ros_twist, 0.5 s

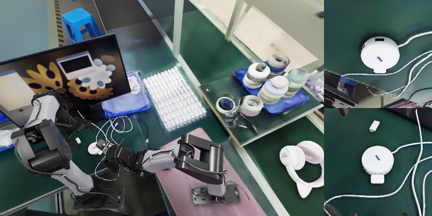R 168 214 82, 44 70 -56, 85 -52 0, 41. L 236 327 111, -17 -27 -95, 85 -53 0, 81. Camera -110 -28 834, 57 -1 -82, -3 -100 -1

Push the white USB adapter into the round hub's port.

finished: true
